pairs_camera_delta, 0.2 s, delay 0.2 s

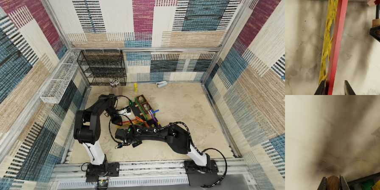R -44 307 859, 9 33 94, -44 -84 33, 19. L -159 206 875, 35 74 58, 33 48 -81, 27. Camera 889, 0 -63 -78

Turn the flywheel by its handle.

R: position x=-3 y=-5 z=+3 rotation rx=+0.0 ry=+0.7 rz=-0.6 grip=-3 | L: position x=+0 y=+0 z=+0 grip=+1
